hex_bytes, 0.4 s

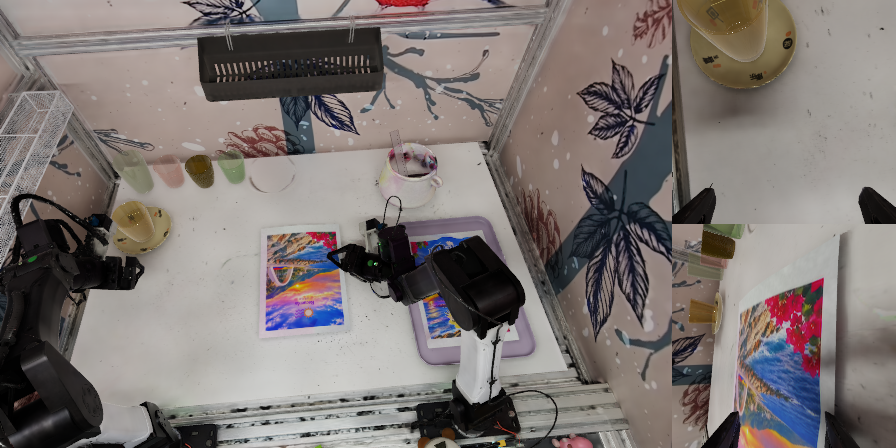R -8 870 471, -80 43 41, 51 85 11, 51. L -485 768 395, 4 86 51, 100 -1 -6, 90. Camera 903, -1 83 55, 100 1 0

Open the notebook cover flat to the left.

8087087697E282882870F7FB7FF80A7FD7FB7FE026
